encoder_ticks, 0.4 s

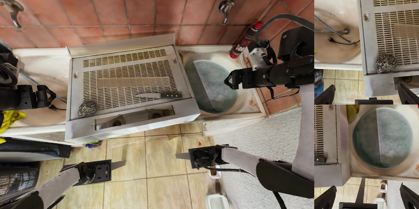R joints -12 77 99 -85 -6 -12, 272 -350 321, 46 1 -89, 3 -100 0, 92. L joints 14 77 100 -86 6 12, 269 358 326, 47 1 -88, 0 -100 -1, 92. Camera 47 9 722, 36 -9 -93, -12 -99 5
1909,2926,3172,1079,1978,1907,92,2202,2923,3182,1074,2120,2188,92

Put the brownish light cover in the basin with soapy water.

2060,2895,3052,1203,1941,1884,92,2202,2923,3182,1074,2120,2188,92
